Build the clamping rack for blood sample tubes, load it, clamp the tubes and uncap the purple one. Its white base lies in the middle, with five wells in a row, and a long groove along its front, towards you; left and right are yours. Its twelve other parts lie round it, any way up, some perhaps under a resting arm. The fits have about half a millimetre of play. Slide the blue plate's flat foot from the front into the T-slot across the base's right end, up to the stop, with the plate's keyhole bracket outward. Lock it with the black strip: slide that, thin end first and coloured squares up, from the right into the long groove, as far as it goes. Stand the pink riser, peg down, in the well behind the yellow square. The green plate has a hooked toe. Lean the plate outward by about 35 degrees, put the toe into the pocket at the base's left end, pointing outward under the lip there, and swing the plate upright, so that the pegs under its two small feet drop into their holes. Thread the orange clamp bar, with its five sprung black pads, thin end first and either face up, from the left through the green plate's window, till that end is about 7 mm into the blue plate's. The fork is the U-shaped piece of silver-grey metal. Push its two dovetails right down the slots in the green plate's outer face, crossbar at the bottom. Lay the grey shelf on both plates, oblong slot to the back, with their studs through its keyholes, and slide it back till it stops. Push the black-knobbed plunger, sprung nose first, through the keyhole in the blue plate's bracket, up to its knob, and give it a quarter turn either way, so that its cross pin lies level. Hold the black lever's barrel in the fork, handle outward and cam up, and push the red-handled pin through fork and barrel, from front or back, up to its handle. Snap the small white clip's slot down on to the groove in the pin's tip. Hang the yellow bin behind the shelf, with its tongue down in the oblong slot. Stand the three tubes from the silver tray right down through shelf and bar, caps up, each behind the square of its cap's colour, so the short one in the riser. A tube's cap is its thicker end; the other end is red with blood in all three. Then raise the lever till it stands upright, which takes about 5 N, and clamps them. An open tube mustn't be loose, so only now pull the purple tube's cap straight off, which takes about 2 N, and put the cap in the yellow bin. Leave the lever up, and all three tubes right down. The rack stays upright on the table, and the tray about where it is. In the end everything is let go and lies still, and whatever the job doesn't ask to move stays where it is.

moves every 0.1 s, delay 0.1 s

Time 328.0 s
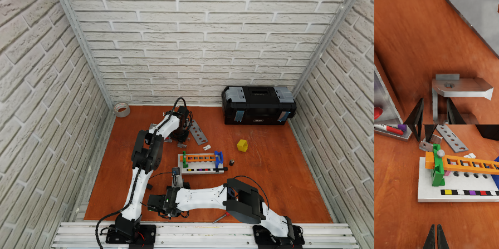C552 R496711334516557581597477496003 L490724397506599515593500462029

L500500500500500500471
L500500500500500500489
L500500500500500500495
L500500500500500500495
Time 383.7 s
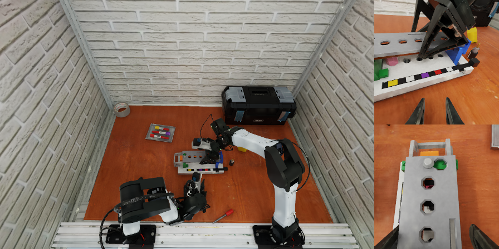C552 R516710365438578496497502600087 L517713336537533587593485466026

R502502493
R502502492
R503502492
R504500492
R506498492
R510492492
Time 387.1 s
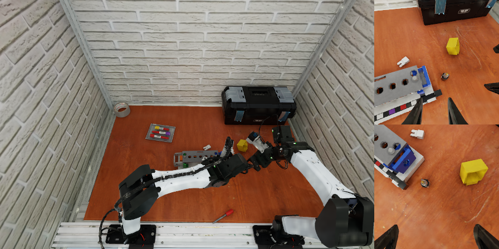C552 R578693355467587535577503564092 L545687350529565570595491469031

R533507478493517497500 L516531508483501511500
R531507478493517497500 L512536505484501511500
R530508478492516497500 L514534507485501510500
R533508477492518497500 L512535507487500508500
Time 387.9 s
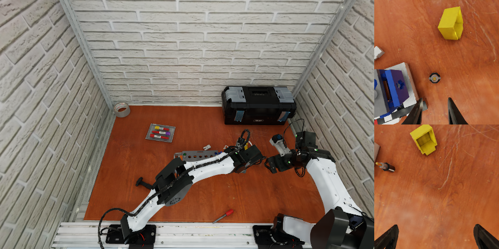C552 R601692349486591540594500533092 L558705355518583552595499468031

R510508484494508500500 L499508502496499502500
R511507484494508500500 L499507503496499501500
R510507484495507500500 L498509503496499502500
R508506486495506500500 L498509503497499502500
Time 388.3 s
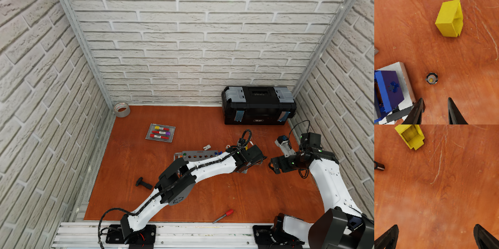C552 R606693347490592539597499525092 L559707355517585550595499468031

R505505487496505500500 L498507503497499501500
R504505488496505500500 L497505502497499501500
R504505488496505500500 L497504503
R505505488496505500500 L497504503
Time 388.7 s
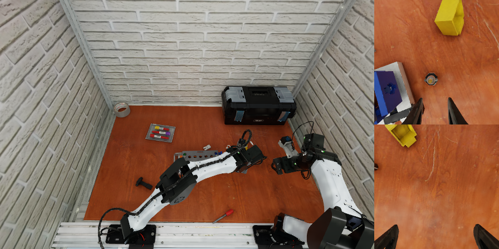C552 R609693346493592539598499521092 L559708355517585549595500468031

R503505488496504500500 L497503503
R500504490497503500500 L497503503
R498504490497502501500 L497503502
R497504491497501501500 L497503503
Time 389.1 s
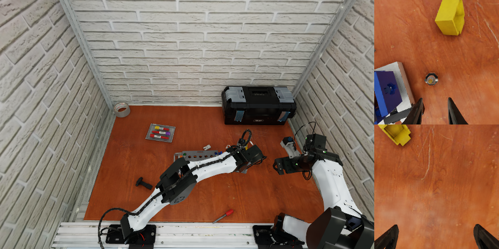C552 R610693345495592538598498518092 L559709355517586549595500468031

R497504491497501501500 L497503503
R496505491497501501500 L497503503
R497505491497501501500 L497503503
R497505491497501501500 L498503502
R496505491497501501500 L498503502
R496505491497501501500 L498502501
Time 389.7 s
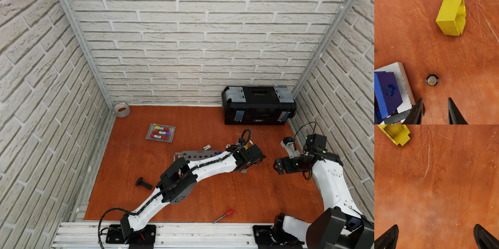C552 R611693345495592538598498518092 L559709356516586548595499469031

R497505491497501501500
R497505491497501501500
R496505491497501501500
R496504491497501501500
R496505491497501501500
R496505491497501501500
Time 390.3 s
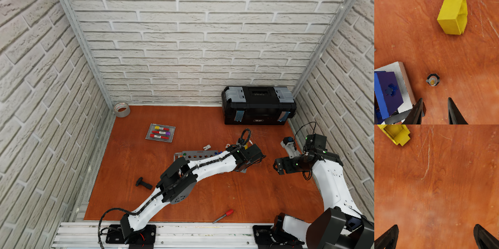C552 R611693345495592538598498518092 L558709356516586548595500469031

R496505491497501501500
R497505491497501501500
R497505491497501501500
R497505492497501501500
R497505492497501501500
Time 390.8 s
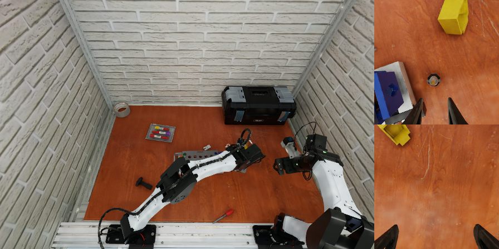C552 R611693345495592538598498517092 L558709356516587547595500469031

R497505493
R497505493
R497505493
R497505493
R497505493
R497505493 L501504502
R497505493 L501507503
R497504494 L502515507
R498503496 L503519510
R499501498 L503517509
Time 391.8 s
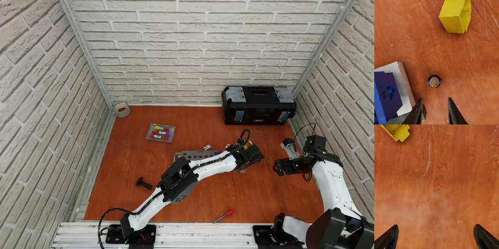C552 R610693343495593536599499516092 L558712357515587547595500470031

L504516508
L504513506
L504513505
L502514505
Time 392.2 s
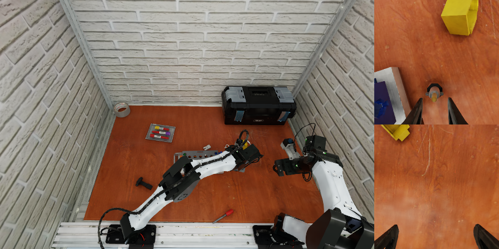C552 R610694343495593536599499516092 L559716359515587547596499471031

L501513504
L501512504
L501513504
L500514503
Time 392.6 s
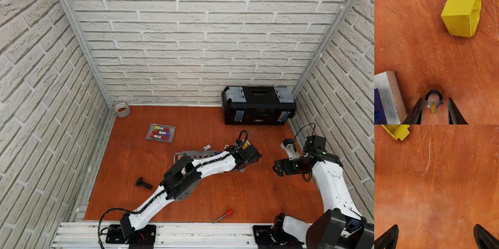C552 R610694343495593536599499516092 L559718361516587548596499471031

L500512502
L500508501
L500506500
L499505500
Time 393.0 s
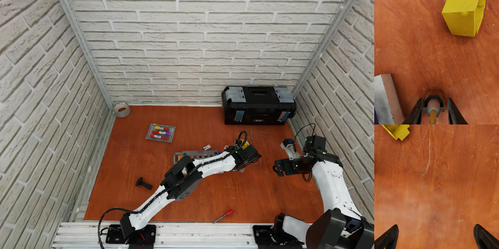C552 R610694343495593536599499516092 L560720362516587548596499471031

L499505500
L499506500
L499506500
L499506500
L499506500
L499506499
L499505499
L499505500
L499506500
L499506500
L499506500
L499506499
L499505500
L498506499
L498506499
L498506499
L498505499
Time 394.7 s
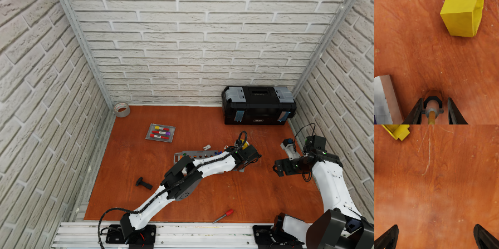C552 R610694343495593536599499516092 L560720362516586548595499470031

L498505499
L498505499
L498505499
L498505499
L498504499
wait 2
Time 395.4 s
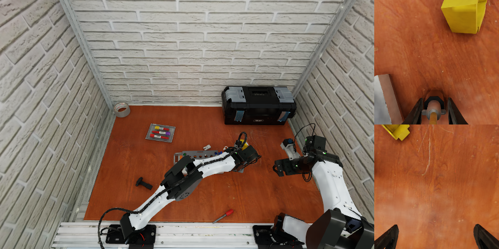C552 R610694343495593536599499516092 L559722361515587547595500470031

hold
hold
hold
L500499500500500500469
L500499500500500500469
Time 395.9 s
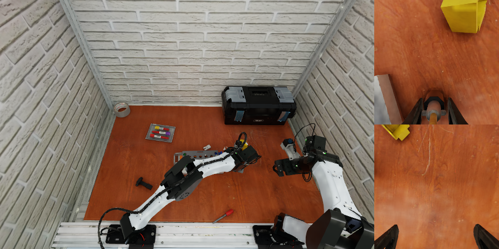C552 R610694343495593536599499516092 L559722361516587547595500469026

L500498500500500500479
L500499500500500500479
L500499500500500500479
R497499501502498501500 L500496501
R493498501503497502500 L500493500
R485495502507493503500 L500485500
R477492505510490505500 L500478500
